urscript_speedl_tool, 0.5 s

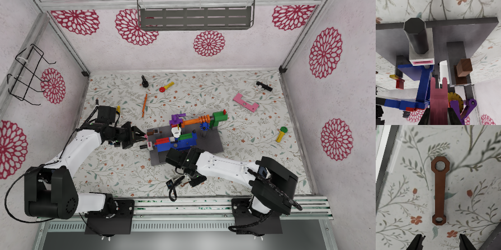R 10 844 167, -1 100 1, -47 -1 88, 33. L -207 788 325, 68 71 19, -20 -7 98, 17. Camera 905, -1 90 44, 100 2 0

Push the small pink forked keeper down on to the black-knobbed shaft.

speedl(in_tool([0.000, 0.000, 0.000, 0.00, 0.00, 0.00]), a=5) # right
rq_move(162) # right
speedl(in_tool([0.000, -0.002, 0.000, 0.00, 0.00, -0.01]), a=5) # left
rq_move(255) # left
